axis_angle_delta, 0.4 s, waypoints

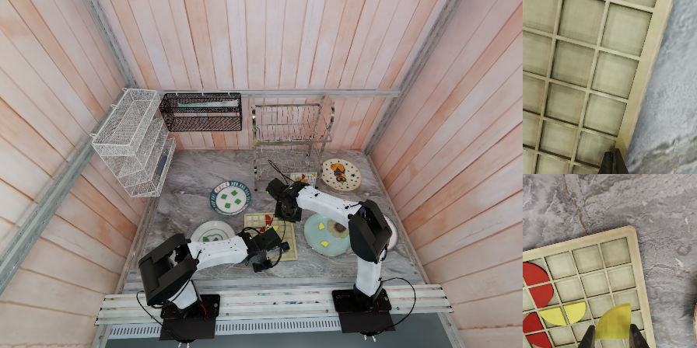R 301 -59 71, 15 -3 -99, -22 -98 0, 23. L 152 41 19, 14 -23 -96, -96 -26 -8, 1. Camera -107 68 892, 62 -3 -78, -3 -100 1

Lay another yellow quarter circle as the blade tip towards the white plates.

right position: 0.0 10.9 -1.1; rotation: 0.24 0.61 0.75 10.9; gripper: 1.3
left position: -0.6 1.1 -1.8; rotation: 0.87 0.50 0.00 4.1; gripper: 0.2
